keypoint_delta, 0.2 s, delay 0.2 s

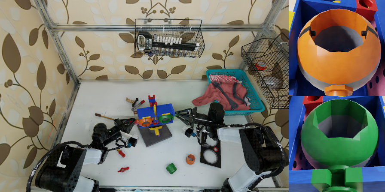R 161 733 472, -94 10 33, -5 -99 16, 16. L -67 734 434, 77 9 63, 3 99 -17, 10. Camera 893, -1 78 63, 100 2 0

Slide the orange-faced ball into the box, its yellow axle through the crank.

R500500500500495501500504499 L508499502504489497505508494
